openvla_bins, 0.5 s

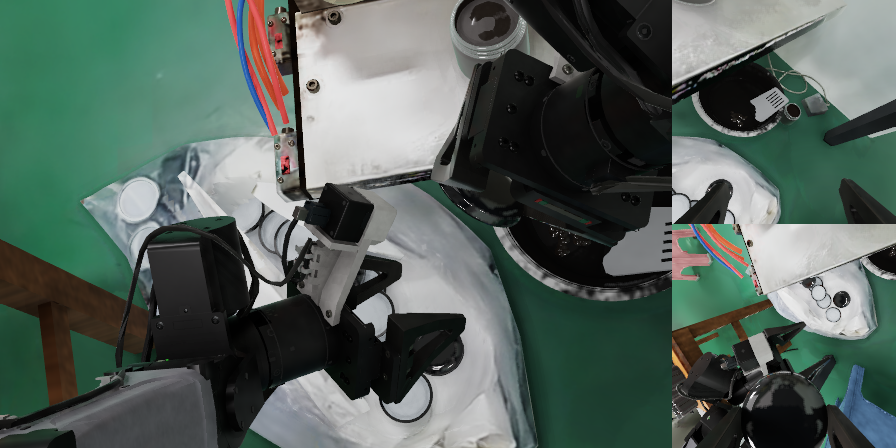R 94 -26 553, -36 20 91, 90 35 28, 59. L 63 57 717, 85 -23 47, 52 46 -72, 80. Camera 1013, -25 -30 -92

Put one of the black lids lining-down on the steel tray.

117 138 160 159 153 90 144 122 146 165 129 103 146 222
